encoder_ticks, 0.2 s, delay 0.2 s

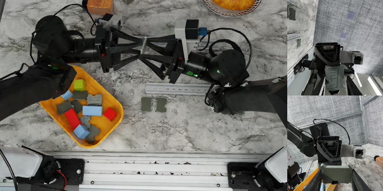R joints 34 102 32 87 -40 26, 279 19 216, 24 95 21, 95 -19 -26, 46. L joints -19 89 37 51 67 -104, 281 40 219, 6 -100 -1, 26 0 97, 35. Camera 7 -6 712, 30 6 -95, 2 -100 -5
2437,3211,2417,3032,1594,2349,46,1830,3063,2472,2626,2814,864,35

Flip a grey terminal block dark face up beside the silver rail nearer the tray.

2437,3210,2417,3026,1593,2344,37,1831,3062,2472,2626,2813,866,25
